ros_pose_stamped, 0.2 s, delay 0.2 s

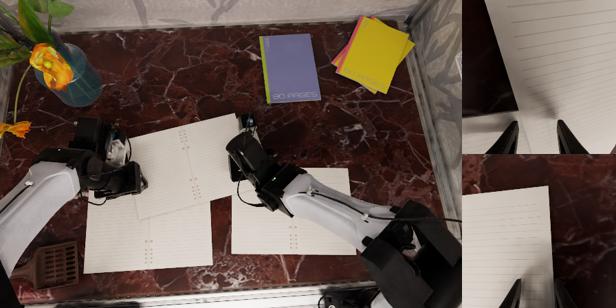R 365 -44 17, 55 21 -81, 16 -98 -14, 35. L 299 216 21, 1 -26 -97, 9 -96 26, 41. Camera 154 8 758, 27 -3 -96, -6 -100 2
right_pose: {position: {x: 0.3645, y: -0.0437, z: 0.0167}, orientation: {x: -0.950, y: -0.056, z: -0.294, w: 0.092}}
right_gripper: {position: 0.0355}
left_pose: {position: {x: 0.2985, y: 0.2158, z: 0.0208}, orientation: {x: 0.990, y: 0.045, z: 0.000, w: 0.132}}
left_gripper: {position: 0.0409}

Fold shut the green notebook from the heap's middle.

right_pose: {position: {x: 0.3615, y: -0.0308, z: 0.0151}, orientation: {x: -0.949, y: -0.058, z: -0.282, w: 0.132}}
right_gripper: {position: 0.0223}
left_pose: {position: {x: 0.3001, y: 0.2088, z: 0.0219}, orientation: {x: 0.990, y: 0.044, z: -0.004, w: 0.131}}
left_gripper: {position: 0.0408}
